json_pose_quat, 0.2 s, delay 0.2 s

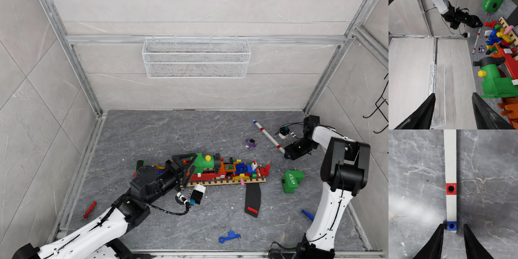R 450 -394 16, 22 11 -97, 48 -88 1, 33. L 258 63 262, 67 -74 -10, -9 6 -99, 61. Camera -120 65 888, 64 -1 -77, 0 -100 1
{"right": {"position": [0.450, -0.394, 0.016], "rotation": [0.028, -0.962, -0.244, -0.124], "gripper": 0.033}, "left": {"position": [0.258, 0.063, 0.262], "rotation": [0.232, -0.275, 0.689, -0.629], "gripper": 0.061}}

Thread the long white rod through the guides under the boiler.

{"right": {"position": [0.449, -0.392, 0.016], "rotation": [0.028, -0.961, -0.245, -0.123], "gripper": 0.030}}
